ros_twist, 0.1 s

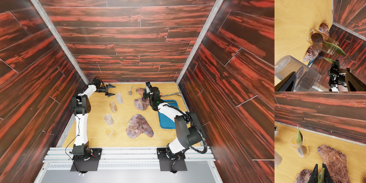R 465 -135 201, 87 37 -33, 39 -92 -1, 9. L 538 180 107, 15 -94 -31, 45 -22 87, 83. Camera -46 -66 797, 64 0 -77, -1 -100 -1

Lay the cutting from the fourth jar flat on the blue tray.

right_twist: {linear: {x: 0.004, y: -0.012, z: 0.123}, angular: {x: 0.16, y: -0.33, z: -0.05}}
right_gripper: {position: 0.000}
left_twist: {linear: {x: 0.046, y: -0.034, z: -0.001}, angular: {x: -0.01, y: -1.04, z: -0.24}}
left_gripper: {position: 0.084}
